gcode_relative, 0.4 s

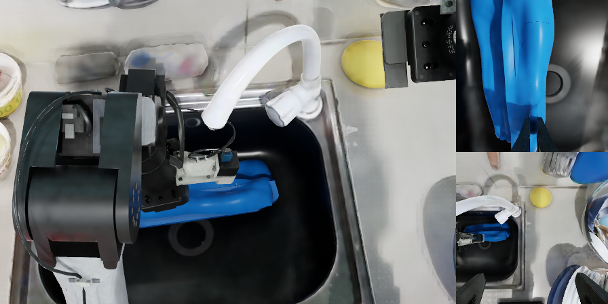R 273 -204 460, 48 -2 -88, -1 -100 1, 92. L 302 84 85, -2 -21 -98, -100 -3 3, 9. Camera -74 39 971, 45 -4 -89, -10 -100 0

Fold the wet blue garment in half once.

T2 G91 G1 X10.5 Y-0.6 Z-14.7 A0.2 B-2.3 C0.6 S0.0
